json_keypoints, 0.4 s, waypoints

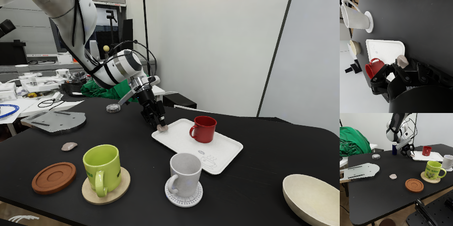R 633 -101 32, -31 -52 -79, 41 68 -61, 54. Camera 33 -261 392, 89 17 -43, 20 -98 3
{"arm": {"points": [671.2, -37.8, 126.4, 618.3, -125.8, 54.1, 648.7, -75.8, 8.9]}}

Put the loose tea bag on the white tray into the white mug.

{"arm": {"points": [672.0, -38.1, 127.8, 619.1, -125.8, 55.2, 649.3, -75.5, 10.1]}}
